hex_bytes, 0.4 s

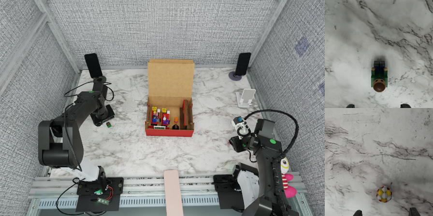R 345 786 330, -14 87 48, 96 0 28, 41. L -290 784 439, -8 99 15, 85 -1 52, 42. Camera 856, 0 84 55, 100 0 0

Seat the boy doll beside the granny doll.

8008008008008008009527FF8017FA8008008008F6
